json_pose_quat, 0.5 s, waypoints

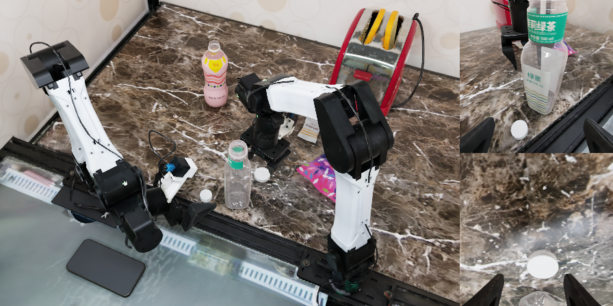R 198 -36 44, 1 4 -100, -31 -95 -4, 62. L 30 51 99, 76 -56 -32, -59 -80 -2, 94. Camera -448 -230 929, 57 25 -79, 39 -92 0
{"right": {"position": [0.198, -0.036, 0.044], "rotation": [0.018, -0.988, 0.155, -0.001], "gripper": 0.062}, "left": {"position": [0.030, 0.051, 0.099], "rotation": [0.176, 0.771, -0.259, 0.555], "gripper": 0.094}}

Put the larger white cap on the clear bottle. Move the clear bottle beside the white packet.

{"right": {"position": [0.193, -0.042, 0.044], "rotation": [-0.001, -0.987, 0.158, 0.005], "gripper": 0.060}, "left": {"position": [0.030, 0.049, 0.108], "rotation": [0.180, 0.760, -0.251, 0.572]}}
